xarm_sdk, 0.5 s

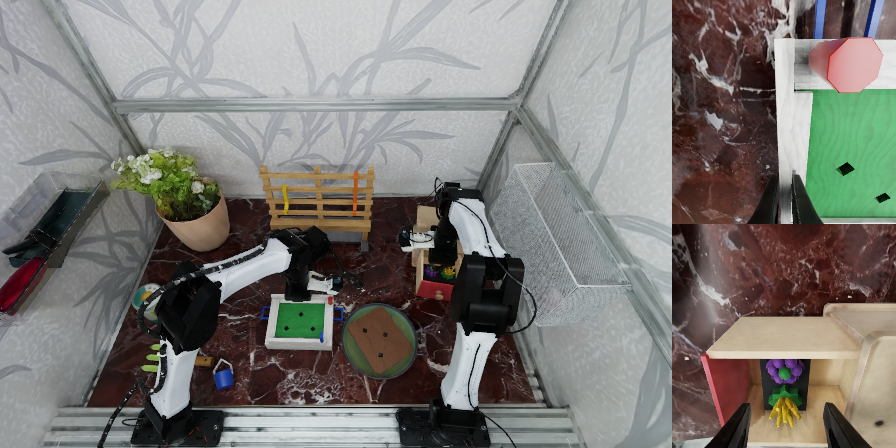R 389 -341 123, -1 0 -100, 99 -17 -1, 49. L 314 38 61, 3 0 -100, -100 2 -3, 7. Camera -111 -71 898, 63 1 -78, 0 -100 -1
right.set_servo_cartesian([389.4, -340.7, 123.3, -179.6, 0.3, 80.2])
right.set_gripper_position(452)
left.set_servo_cartesian([313.9, 37.8, 61.1, -178.4, 0.2, -91.1])
left.set_gripper_position(69)

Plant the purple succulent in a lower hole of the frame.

right.set_servo_cartesian([389.4, -340.7, 123.3, -179.5, 0.3, 80.0])
right.set_gripper_position(457)
left.set_servo_cartesian([307.7, 40.1, 56.5, -180.4, 0.8, -90.6])
left.set_gripper_position(0)
